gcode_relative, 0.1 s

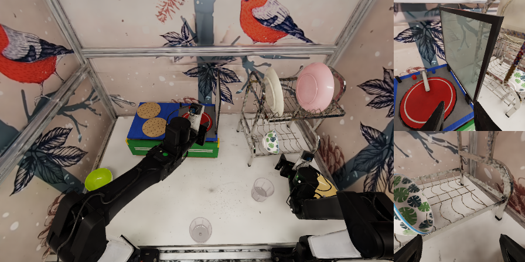R 350 -365 111, 91 -33 -24, -36 -93 -7, 90. L 415 39 295, 84 -48 -23, -50 -87 0, 35. Camera -48 61 797, 64 0 -77, -1 -100 -1

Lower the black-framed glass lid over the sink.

T2 G91 G1 X-2.6 Y-6.2 Z1.2 A-0.3 B-1.1 C0.9 S34.4
